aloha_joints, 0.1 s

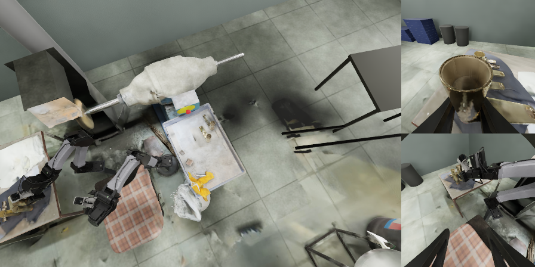R joints 150 94 105 -66 57 55, -243 53 252, 16 88 -46, 98 -21 -6, 69. L joints 137 44 31 -5 8 2, -218 475 127, -60 73 -32, 77 63 1, 39. Camera -254 -538 1336, 30 -3 -95, -7 -100 1
[2.398, 0.773, 0.534, -0.082, 0.148, 0.031, 0.42, 2.610, 1.640, 1.840, -1.160, 0.998, 0.954, 0.75]

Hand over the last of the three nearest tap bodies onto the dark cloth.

[2.379, 0.755, 0.409, 0.251, 0.219, 0.047, 0.00, 2.616, 1.619, 1.851, -1.221, 1.024, 0.957, 0.76]
